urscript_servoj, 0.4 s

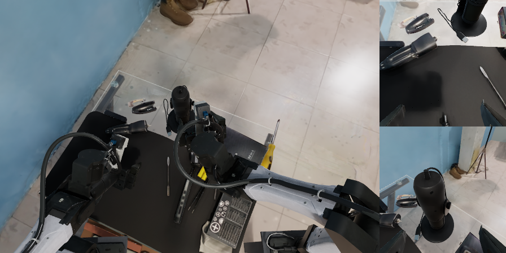R joints 53 94 51 18 37 17, 350 -11 174, 91 23 -34, 23 -97 -3, 85. L joints -21 54 25 -16 4 3, 259 202 98, 65 -31 -70, -43 -90 1, 85. Camera 19 8 862, 41 0 -91, -3 -100 -1
servoj([0.9228, 1.6420, 0.8882, 0.3172, 0.6434, 0.2928]) # right
rq_move(18) # right
servoj([-0.3582, 0.9362, 0.4353, -0.2781, 0.0692, 0.0600]) # left
rq_move(18) # left

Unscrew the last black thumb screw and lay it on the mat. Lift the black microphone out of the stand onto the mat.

servoj([0.6933, 1.5829, 0.6567, 0.6348, 0.0525, -0.0007]) # right
rq_move(17) # right
servoj([-0.2937, 1.0525, 0.5252, -0.0693, 0.2542, 0.1589]) # left
rq_move(17) # left
